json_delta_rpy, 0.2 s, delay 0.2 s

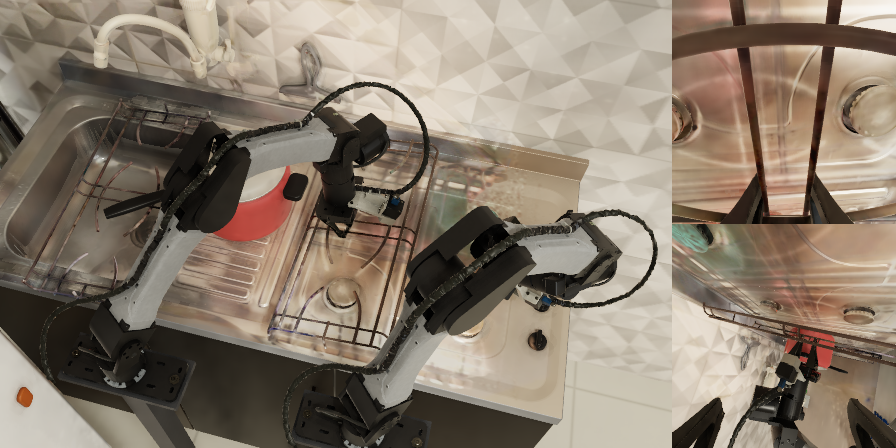R 300 -319 178, 46 68 -57, -89 38 -26, 92. L 362 -80 80, -6 -11 -99, -100 1 6, 32. Camera -329 -245 1112, 55 14 -82, 25 -97 0

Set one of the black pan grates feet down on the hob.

{"right": {"position": {"x": -0.2, "y": -1.5, "z": -0.7}, "rotation": {"roll": -0.1, "pitch": 0.1, "yaw": -0.1}, "grip": 0.99}, "left": {"position": {"x": -0.3, "y": 0.7, "z": -5.2}, "rotation": {"roll": 0.1, "pitch": 0.0, "yaw": -0.3}, "grip": 0.00}}
